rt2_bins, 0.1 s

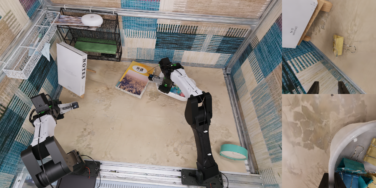R 474 -111 64, 15 5 -99, 92 -38 12, 7. L 283 466 117, 62 22 -75, -70 -26 -66, 25. Camera -99 0 928, 52 3 -85, 8 -100 1

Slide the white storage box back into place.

0 128 128 128 128 127 128 249 128 128 128 128 128 128 179
